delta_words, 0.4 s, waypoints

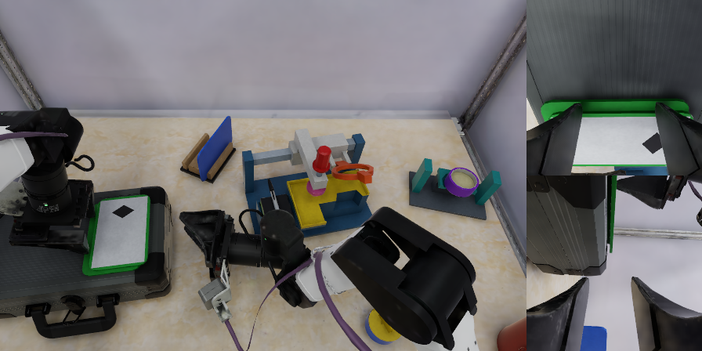R -131 608 342, -99 3 11, -4 -100 -3, 38. L -316 594 322, -24 97 -4, -14 1 99, 69. Camera 719, 1 79 61, 100 -2 0

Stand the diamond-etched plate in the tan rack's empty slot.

R left 26 away 4 ccw 1 tipleft 3 close 1 L down 6 tipaway 0 open 1
